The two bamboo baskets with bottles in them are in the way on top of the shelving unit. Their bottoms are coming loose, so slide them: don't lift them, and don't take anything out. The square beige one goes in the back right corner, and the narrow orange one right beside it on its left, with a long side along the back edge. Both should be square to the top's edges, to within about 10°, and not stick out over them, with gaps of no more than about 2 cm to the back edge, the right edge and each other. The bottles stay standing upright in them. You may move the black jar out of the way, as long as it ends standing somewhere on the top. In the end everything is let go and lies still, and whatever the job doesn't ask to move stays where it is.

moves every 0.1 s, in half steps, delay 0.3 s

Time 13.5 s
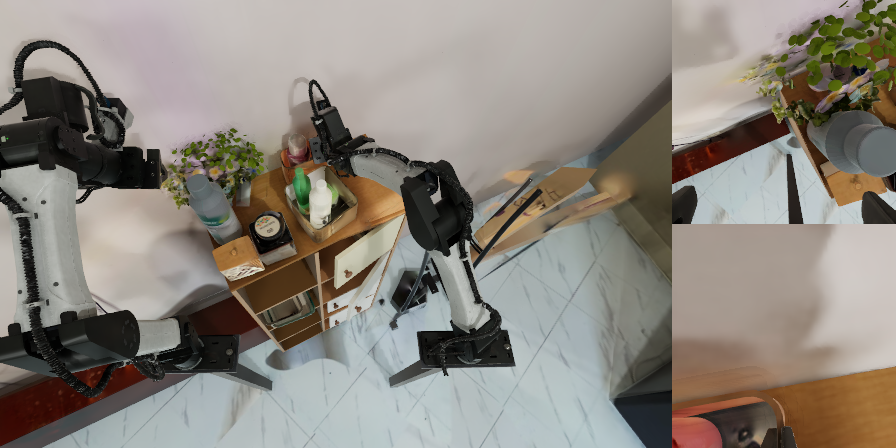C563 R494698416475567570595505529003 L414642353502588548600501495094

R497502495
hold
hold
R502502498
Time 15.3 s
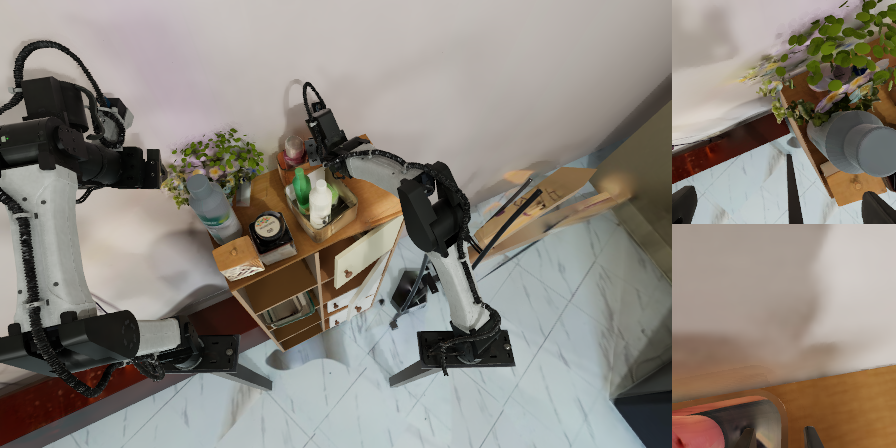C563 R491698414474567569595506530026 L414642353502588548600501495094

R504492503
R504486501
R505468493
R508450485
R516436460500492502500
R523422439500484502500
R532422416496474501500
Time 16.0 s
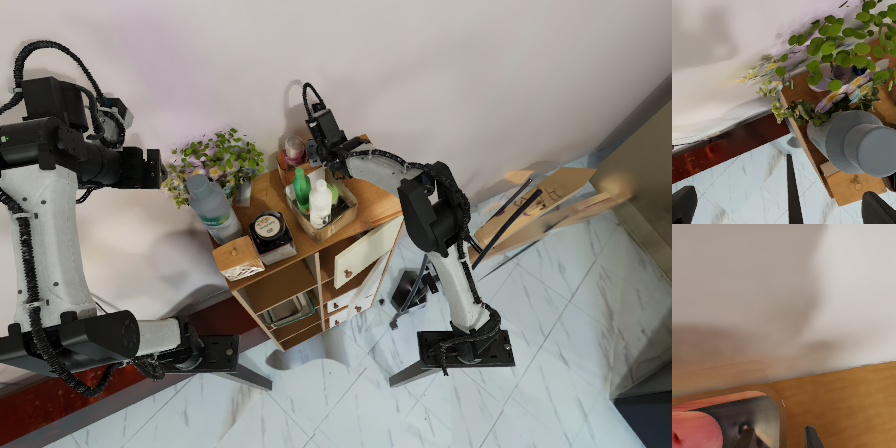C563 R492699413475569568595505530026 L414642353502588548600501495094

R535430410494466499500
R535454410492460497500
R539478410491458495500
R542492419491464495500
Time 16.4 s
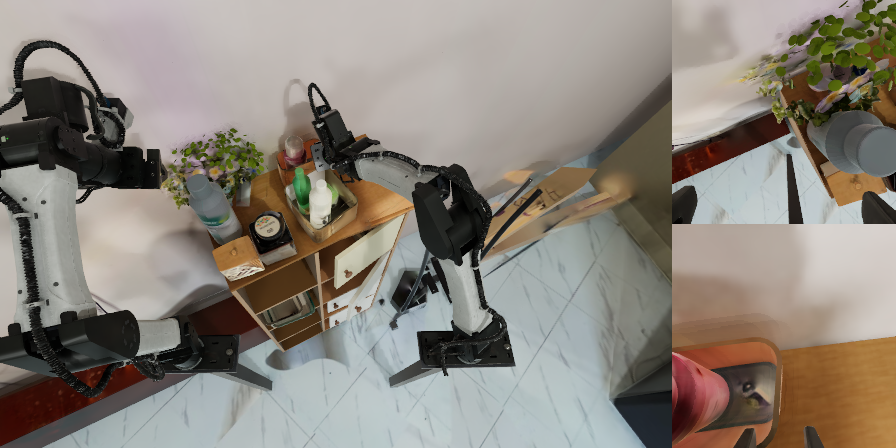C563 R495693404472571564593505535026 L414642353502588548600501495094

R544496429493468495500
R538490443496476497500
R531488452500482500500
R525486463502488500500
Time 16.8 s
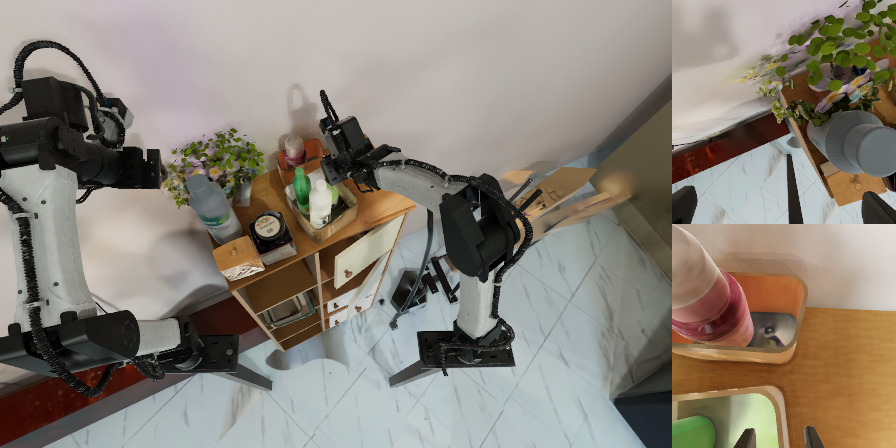C563 R500691390463576554586506551026 L414642353502588548600501495094

R522486475504492503500
R516482488506494503500
R511478495505496505500
R508474499507498505500
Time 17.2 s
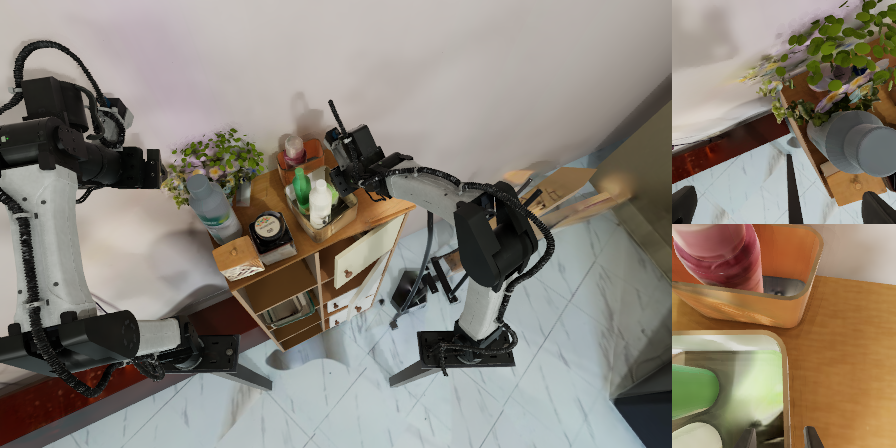C563 R504693383461579548582506557026 L414642353502588548600501495094

R508474501507498505500
R510474501507498505500
R510474501507498505500
R510474501507498505500
R508474501507498505500
R510474501507498505500
R508476503507498505500
R504482503505498505500
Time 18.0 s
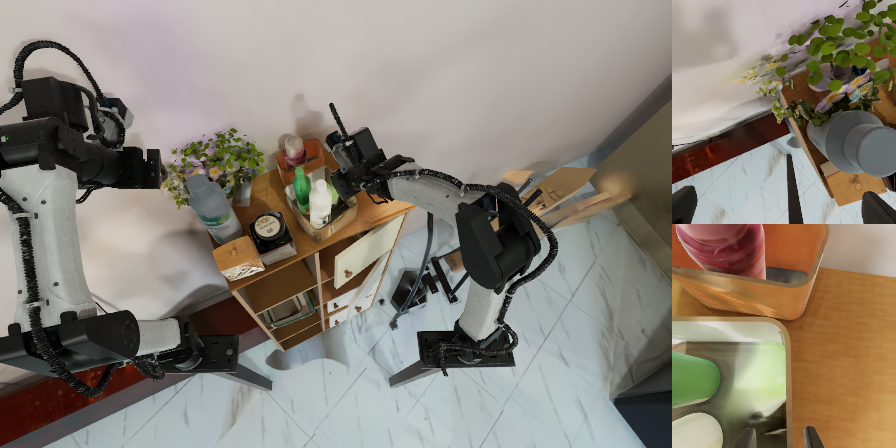C563 R505694381461579547581506558026 L414642353502588548600501495094

R504486501
R504486499
R506486501
R506488501
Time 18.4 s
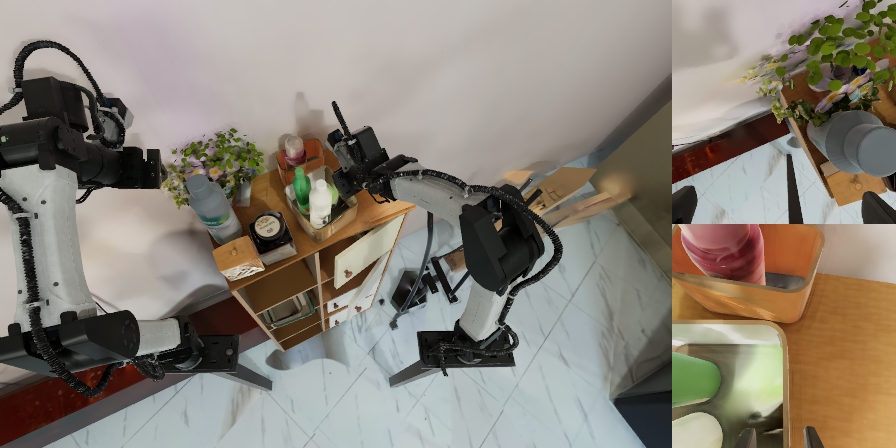C563 R505692382460578548581506558026 L414642353502588548600501495094

R506486501
R506486501
R506486501
R506486501
R506486501
R504488501
R500490500
R498496500
hold
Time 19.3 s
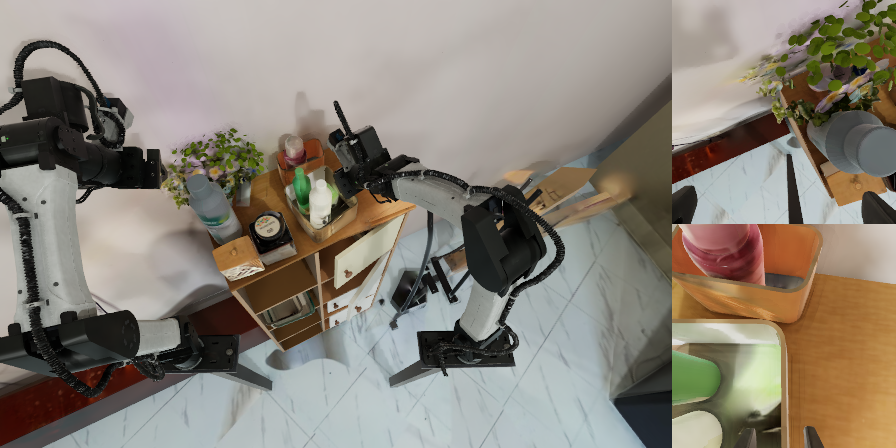C563 R506691382459577548581506559026 L414642353502588548600501495094

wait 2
R502506498
R503508496
R507516495
R509520495
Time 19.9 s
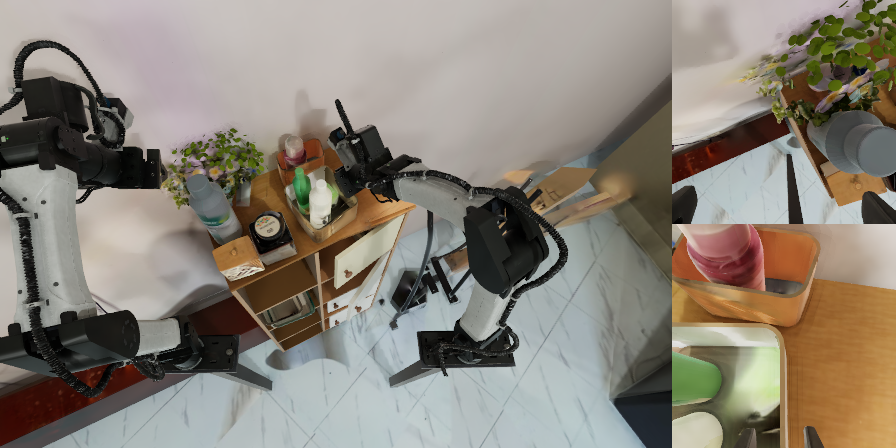C563 R506690382458576549581506559026 L414642353502588548600501495094

R506524497
R504526501
R499524504
R499522508
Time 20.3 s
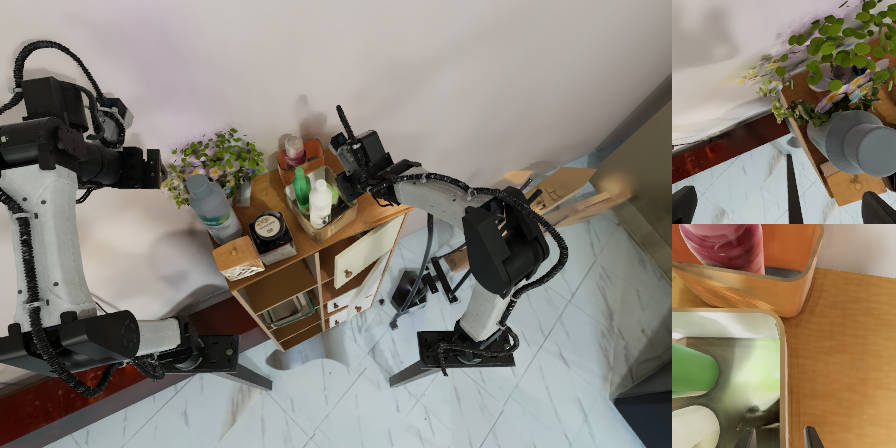C563 R507694380459577548581506559026 L414642353502588548600501495094

R497520508
R497520508
R499522506
R500522502
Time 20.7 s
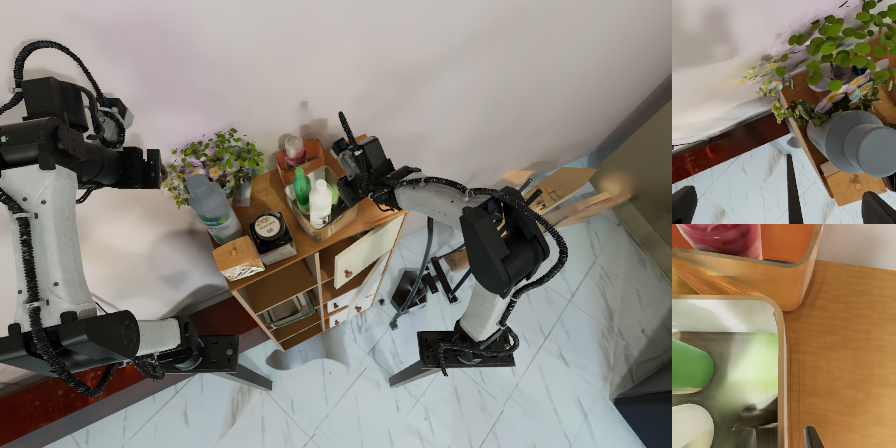C563 R507696380458576549580506559026 L414642353502588548600501495094

R502524502
R502526500495500495500
R502526500495500495500
R502526500495502495500
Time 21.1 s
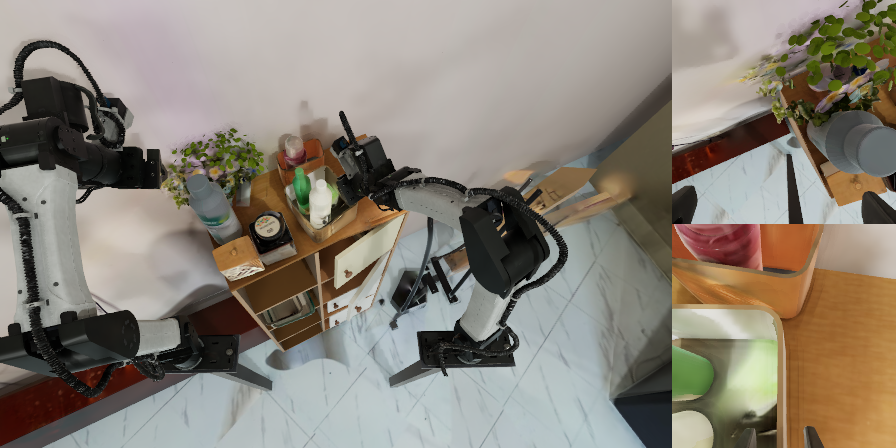C563 R507696381457575551580506559026 L414642353502588548600501495094

R502526500494502497500
R502526500494502497500
R502526500494502497500
R502526500494502497500
R502526500494502497500
R502524500494502497500
R502520500
R502510500
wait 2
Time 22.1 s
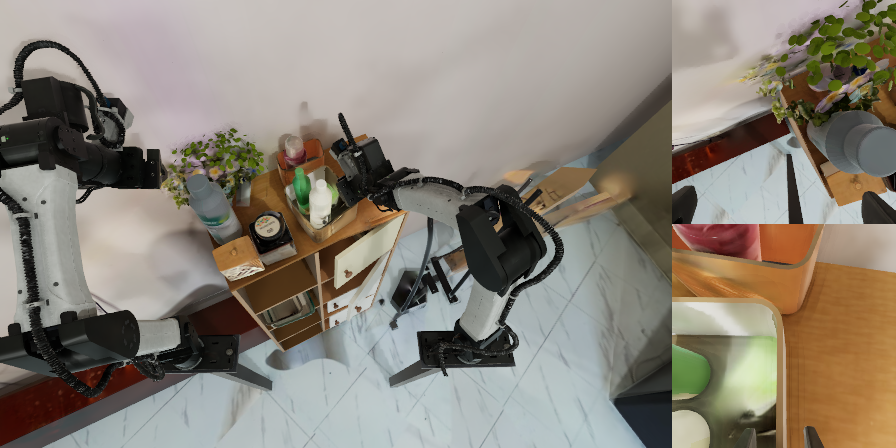C563 R507698381458576549580506559026 L414642353502588548600501495094

R502502500500500500491
R502502500500500500491
R502502500500500500485
R500502500500500500487
R500502500500500500490
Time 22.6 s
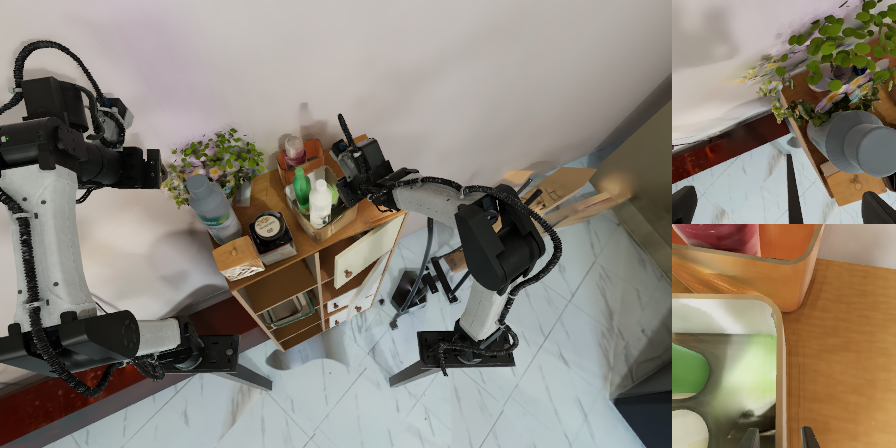C563 R507699381458576549580506559020 L414642353502588548600501495094

hold
hold
hold
hold
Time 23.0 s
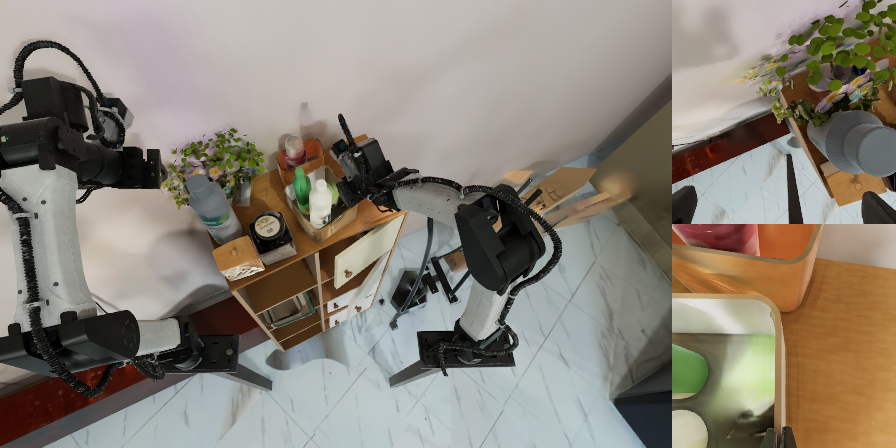C563 R507699381458576549580506559003 L414642353502588548600501495094

hold
R502500500
R506500503
R511498506
R517498508500502500498
R527498512
R536498515500504500498
R548498521500508498498
R555498524501508496498
R563498525499510496498
R567498523499512496498
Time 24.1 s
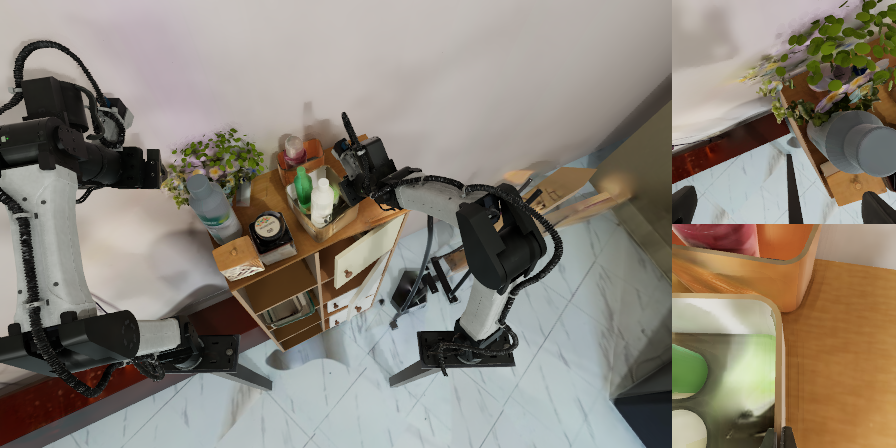C563 R508699382456576548579507560003 L414642353502588548600501495094

R569498524499512496498
R569498524496512497498
R569498524496512497498
R567498525496510497498
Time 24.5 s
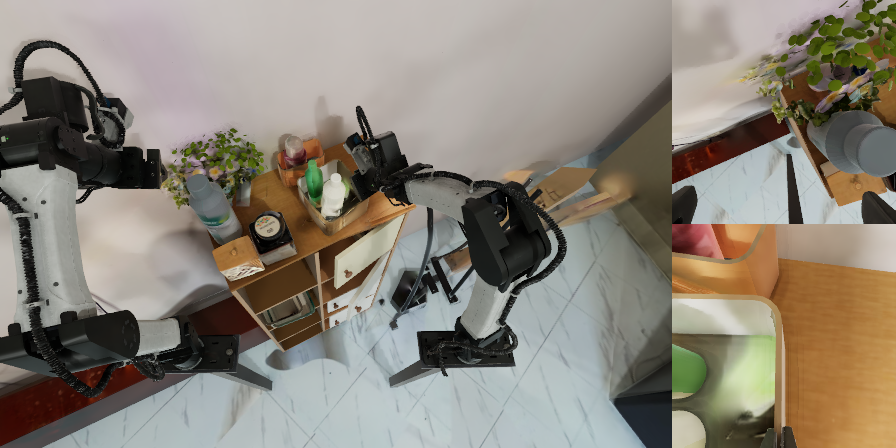C563 R516699386458575551582506558003 L414642353502588548600501495094

R563496527496510497498
R560496531496510497498
R556496536496510497498
R552494544496512499498
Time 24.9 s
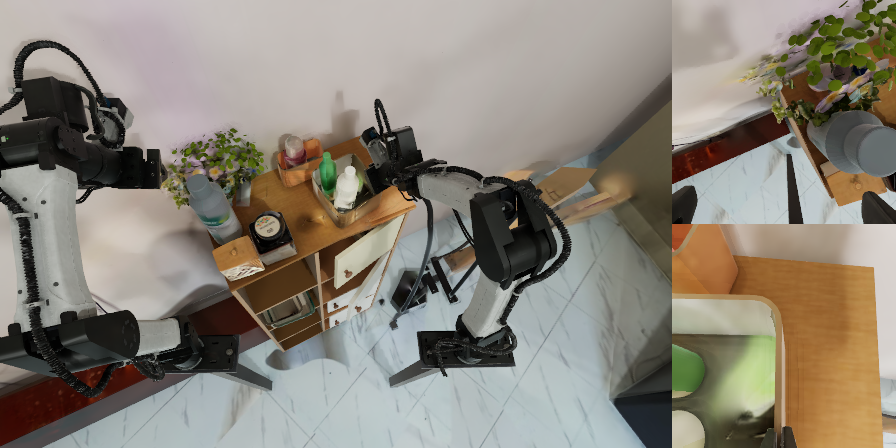C563 R525699391461575553584505554003 L414642353502588548600501495094

R545492551496512499498
R541492554496512499498
R526490558496512499498
R516490559498512500498
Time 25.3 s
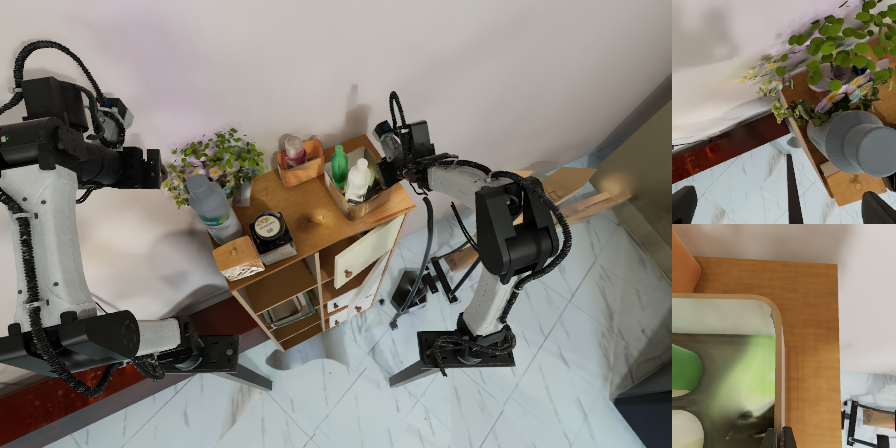C563 R533699397464576555586505550003 L414642353502588548600501495094

R502490557498510502498
R495490554498508502498
R489490549497508504498
R484490544497508504498
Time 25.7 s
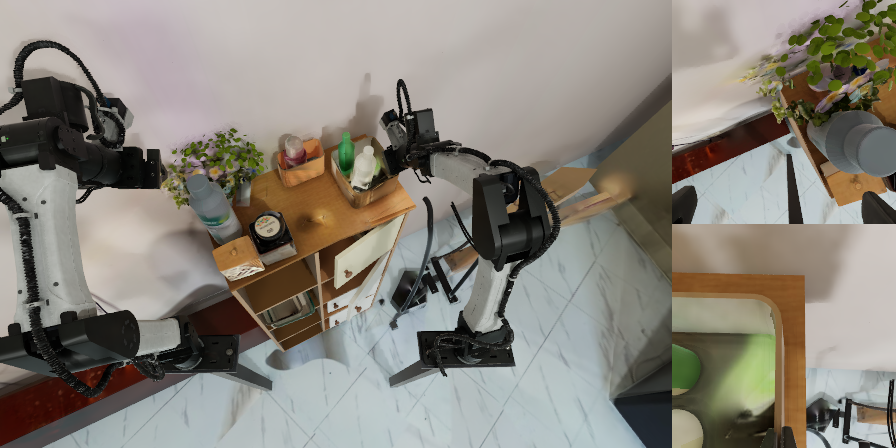C563 R537699405467576556588504546003 L414642353502588548600501495094

R483490538497506504498
R479490535497506504498
R479490531497506504498
R480490528497506504498
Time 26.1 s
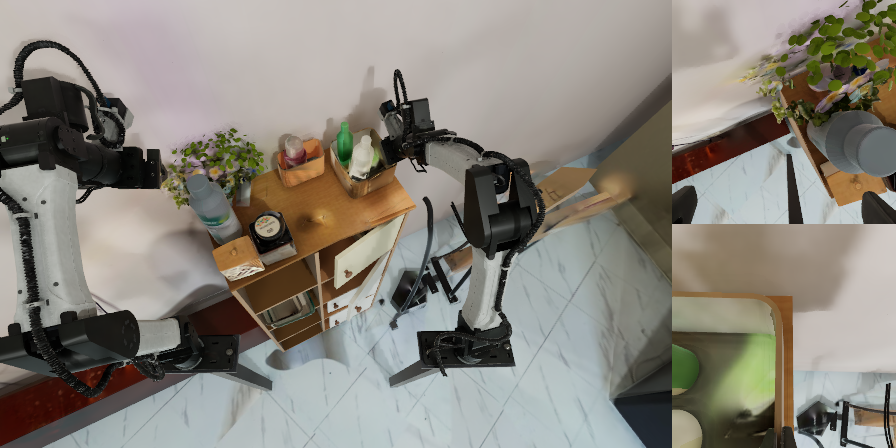C563 R536699413469577556589504545003 L414642353502588548600501495094

R479490521497504504498
R477492517
R478494513
R479494509
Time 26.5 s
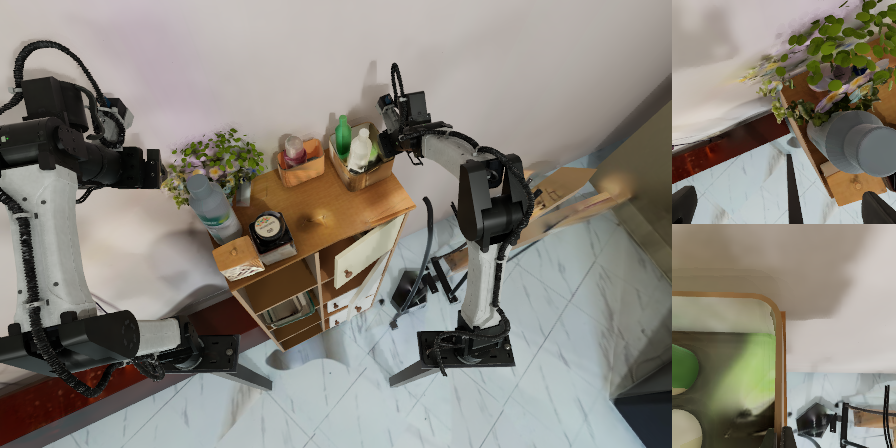C563 R536699418470577556590504543003 L414642353502588548600501495094

R479494507
R481494503
R481494503
R481494503
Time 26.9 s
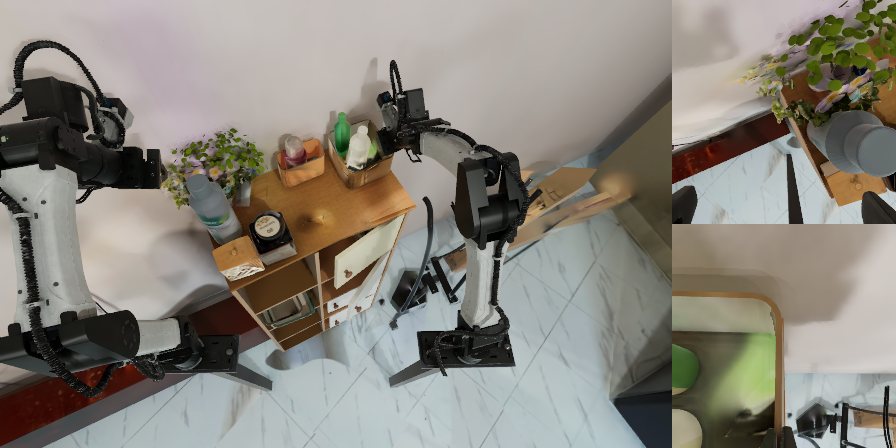C563 R535699419470577556590504543003 L414642353502588548600501495094

R481494503
R481494503
R481494503
R481494503
R484494502
R484496498
R484494498
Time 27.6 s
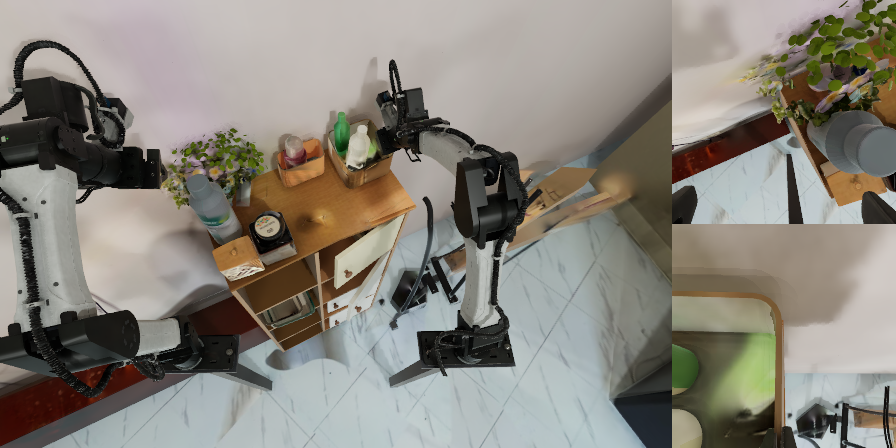C563 R535699420470577556590504543003 L414642353502588548600501495094

R486494498
R486494498
R486494498
R486496498
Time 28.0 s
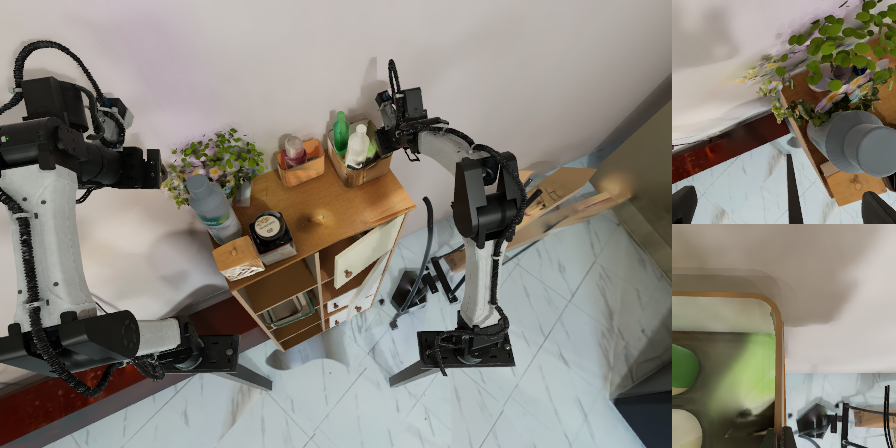C563 R534699420471577557591504542003 L414642353502588548600501495094

R486496498
R488496498
R488496498
R488494498
R488494498
R488496496
R490496497
R490496497
R490496497
R490496497
R489496494
R489496494
R485498490
R484498486499496504498
R482498483
R481498479499496504498
R481498479499494504498
R479498479499494504498
R481498479499494504498
R479498479499494504498
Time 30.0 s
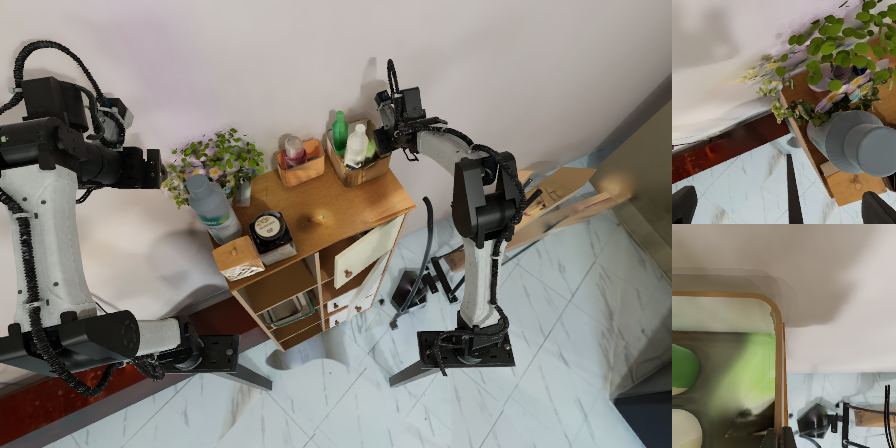C563 R534699420471577557591504541003 L414642353502588548600501495094

R479498479499494504498
R479498479497494504498
R479498479497494504498
R479498479497494504498
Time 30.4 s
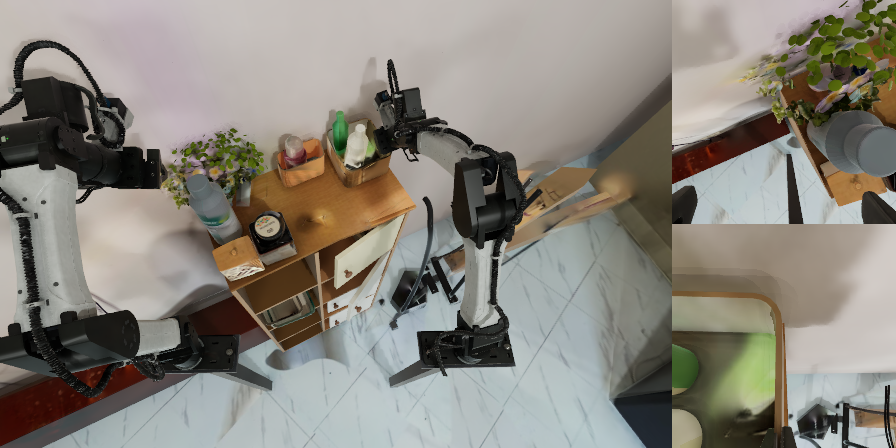C563 R534699420471577557591504541003 L414642353502588548600501495094

R479498479497494504498
R481498479497494504498
R483498479497494504498
R486498482497496504498
R492498485
R494498487
R496500487
R496498487
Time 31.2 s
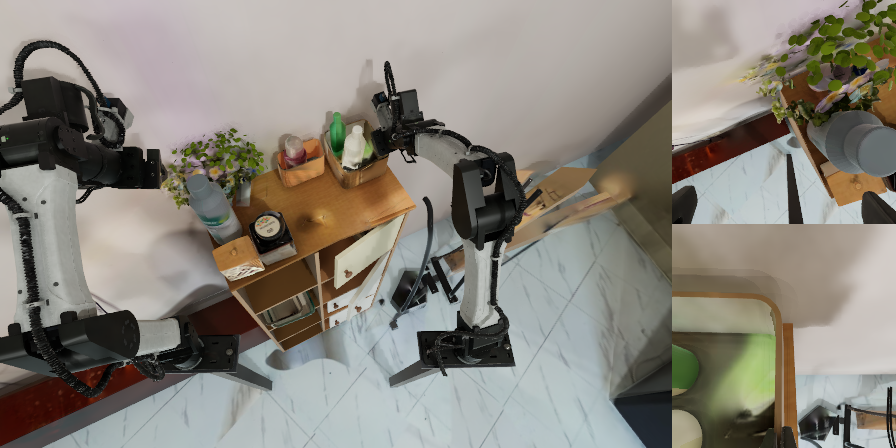C563 R532699419470576557591504542003 L414642353502588548600501495094

R502496488
R506496487498500502498
R506494487
R508494485
R506496489496500501514
R503498490496500501511
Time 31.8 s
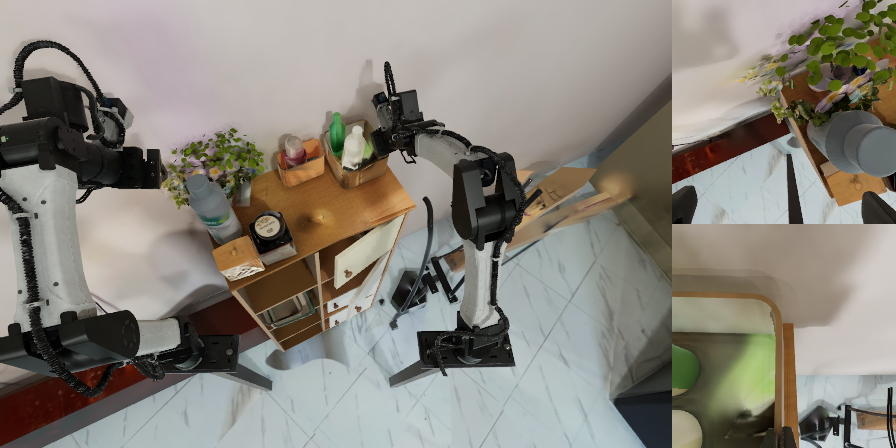C563 R532699419470576558591504542003 L414642353502588548600501495094

R505496493498498502521
R512494500500500498513
R516494500501500496507
R524492503503502494500
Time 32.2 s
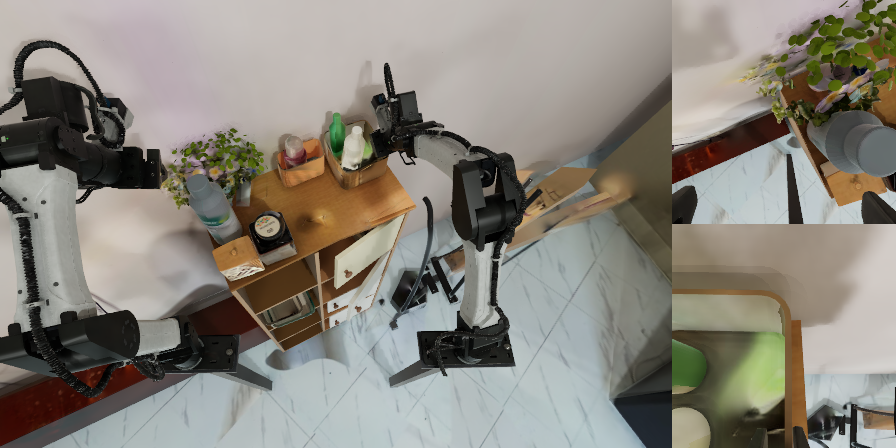C563 R530699418468576556591507542016 L414642353502588548600501495094

R524492503503502492500
R524492503503502492500
R524486503503502492500
R524478501503502492500
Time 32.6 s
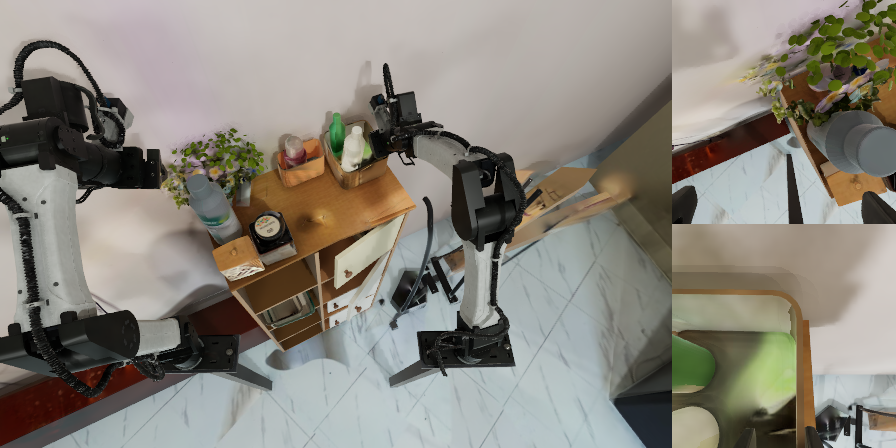C563 R529700417466576555590509542026 L414642353502588548600501495094

R529460496503502494500
R531442492503502494500
R544420476503502492500
R553400465505502493500
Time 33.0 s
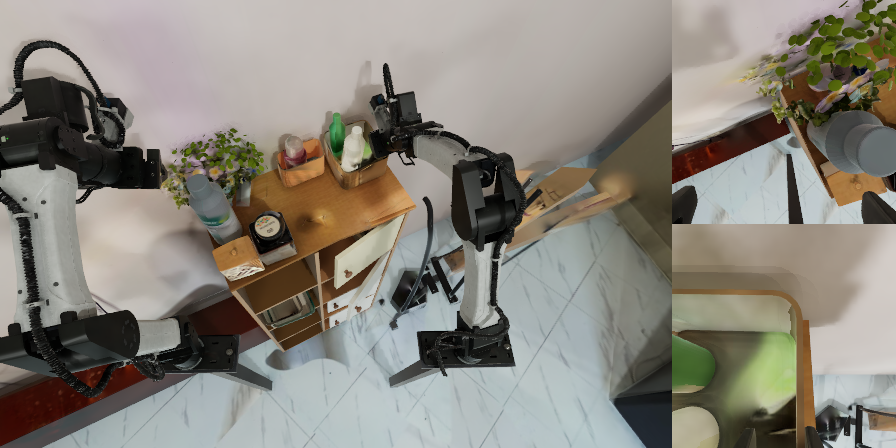C563 R529700417466576555590509542026 L414642353502588548600501495094

R572390449507502495500
R586396433507502493500
R603418425505502493508
R610434422503502490508
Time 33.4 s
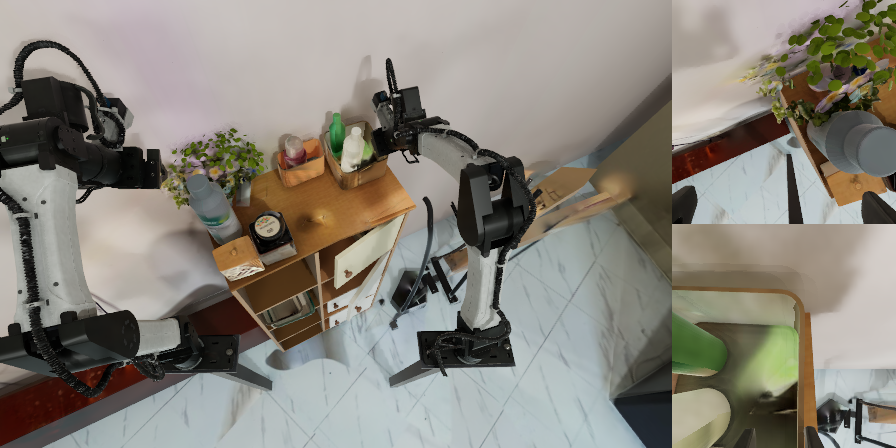C563 R530692412466577554590510543026 L414642353502588548600501495094

R603450427502500488514
R592458430502498488510
R581466439504498488515
R575474442502498488510
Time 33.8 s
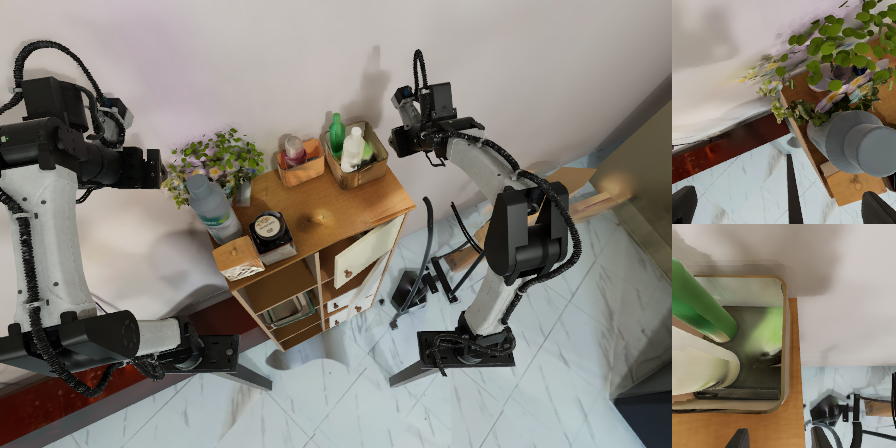C563 R541678400465575556590511541035 L414642353502588548600501495094

R567478453504498488511
R560480462504498488506
R552486471504498488506
R545490478503498490500
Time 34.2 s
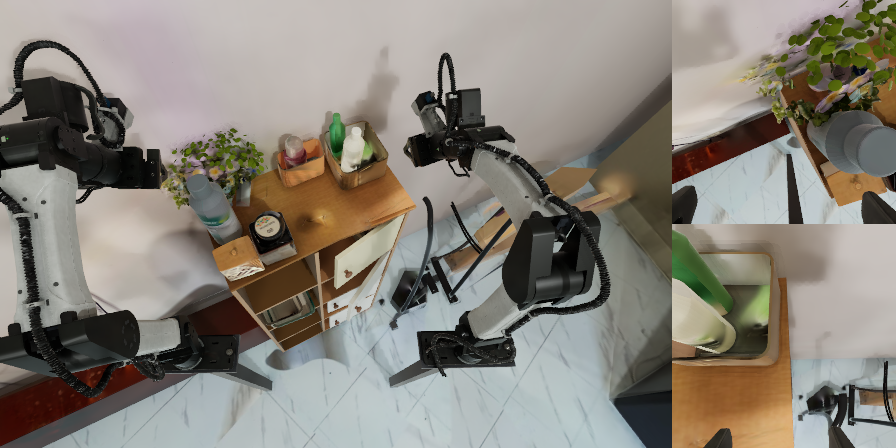C563 R550673391466576555590511541053 L414642353502588548600501495094

R538492487503498490500
R533494493503500490500
R531492496504500488500
R531492496504500488500
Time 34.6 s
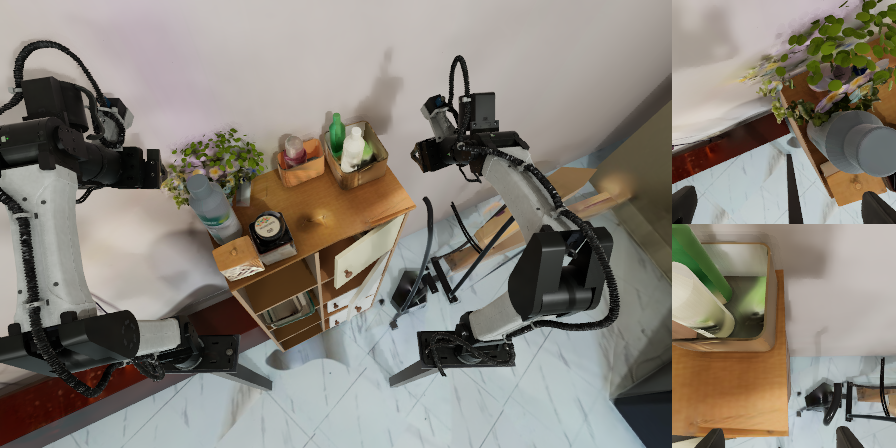C563 R554672387465576555590511542059 L414642353502588548600501495094

R531492498506500489500
R531490498505502491500
R530490500505502491500
R530490500505502491500
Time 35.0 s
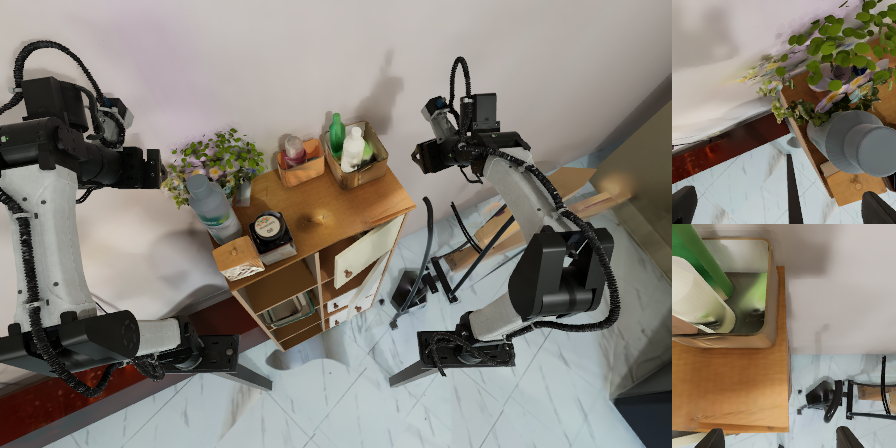C563 R554672386465576554590511542059 L414642353502588548600501495094

R530490500505502491500
R530490500505502491500
R530490500505502491500
R526490500505502491500
R520492499505500493500
R512498500503500492500
R510504499
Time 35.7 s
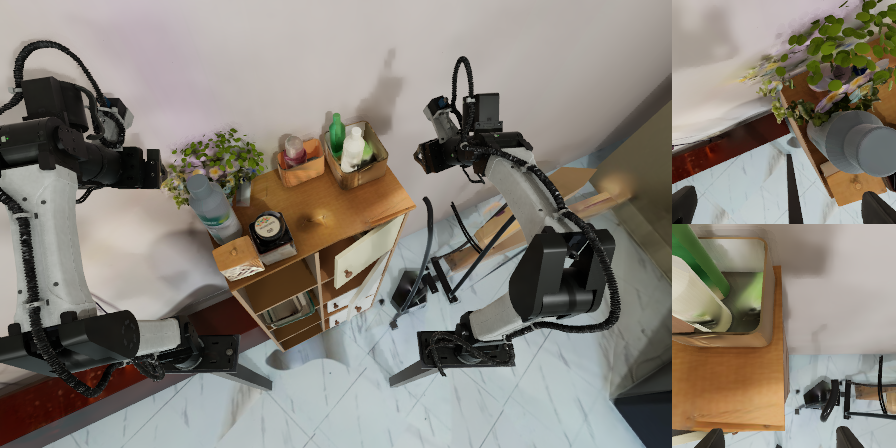C563 R556671386466576555590510542059 L414642353502588548600501495094

R510506499
R510504499
R510504501
R510504501
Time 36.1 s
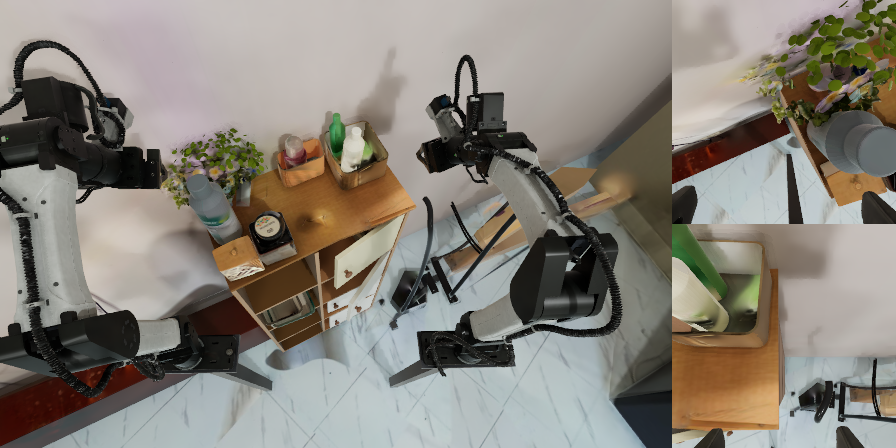C563 R557670386466576556590508543059 L414642353502588548600501495094

R510504501
R510504501
R510504501
R508504501
R506502501
R504502501
hold
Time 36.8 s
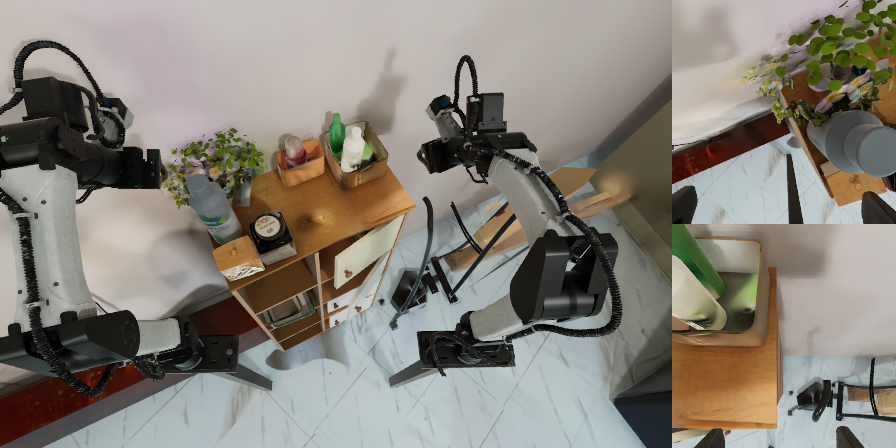C563 R557670386467576556590507543059 L414642353502588548600501495094

hold
hold
hold
hold
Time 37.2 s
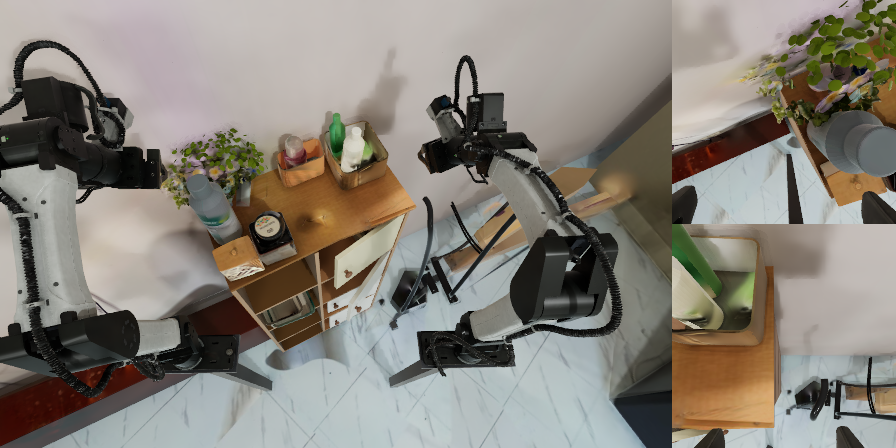C563 R558671386468576557590506543059 L414642353502588548600501495094

hold
hold
hold
hold
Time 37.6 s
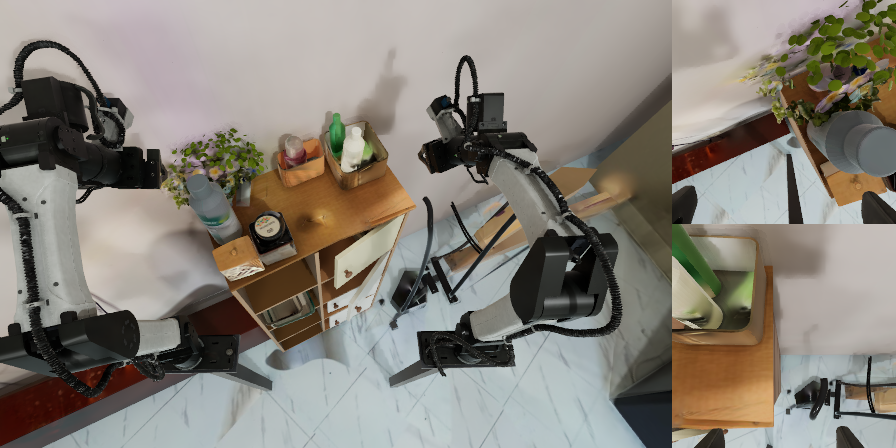C563 R558671386469576557590506543059 L414642353502588548600501495094

hold
hold
hold
hold
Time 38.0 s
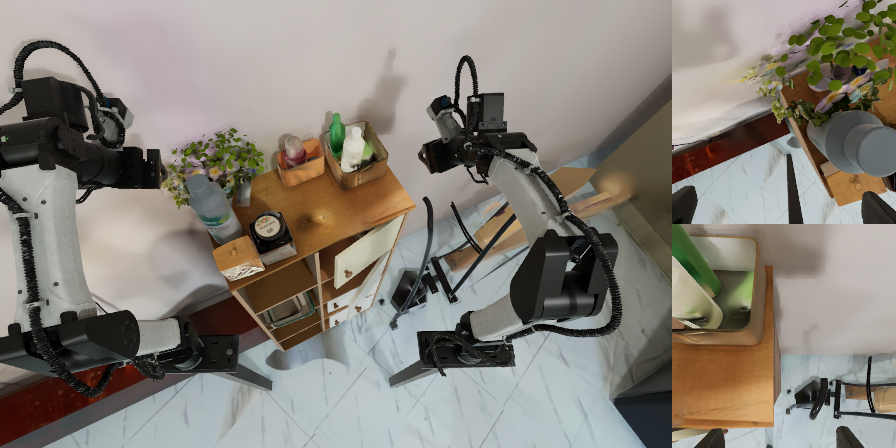C563 R558671386469576556590506543059 L414642353502588548600501495094

done
